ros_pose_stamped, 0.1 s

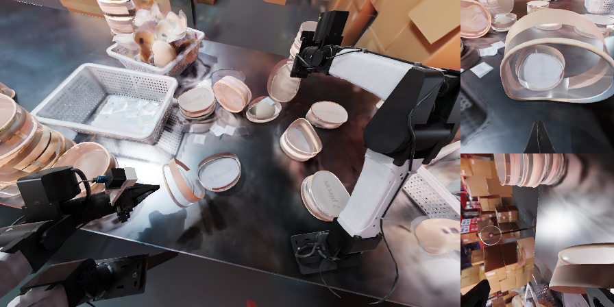R 640 -355 222, 88 -18 -43, -43 7 -90, 93. L 198 172 105, 37 -85 -38, -92 -40 1, 0. Camera 59 10 530, 47 -12 -87, -12 -99 7
right_pose: {position: {x: 0.6405, y: -0.3547, z: 0.2216}, orientation: {x: -0.540, y: 0.652, z: -0.413, w: 0.335}}
right_gripper: {position: 0.0934}
left_pose: {position: {x: 0.1984, y: 0.1722, z: 0.1053}, orientation: {x: 0.697, y: -0.451, z: 0.463, w: 0.310}}
left_gripper: {position: 0.0000}

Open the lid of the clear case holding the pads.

right_pose: {position: {x: 0.6589, y: -0.3700, z: 0.1948}, orientation: {x: -0.565, y: 0.656, z: -0.379, w: 0.325}}
right_gripper: {position: 0.0946}
left_pose: {position: {x: 0.1982, y: 0.1722, z: 0.1053}, orientation: {x: 0.696, y: -0.452, z: 0.463, w: 0.310}}
